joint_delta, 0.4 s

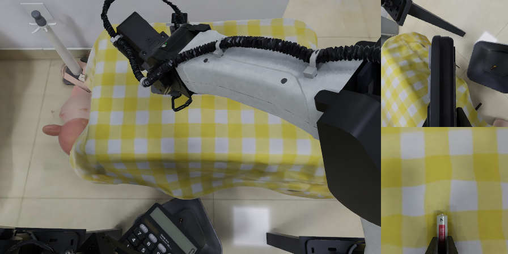R joints 51 128 95 -40 23 48, 358 28 24, 48 -3 -88, -2 -100 3, 10. L joints -96 43 29 -37 -7 52, -3 78 105, 5 -64 -77, -55 63 -55, 20. Camera 64 -8 544, 33 3 -94, 3 -100 -2

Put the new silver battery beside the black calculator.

R500506476535500499490 L500500500500500500480
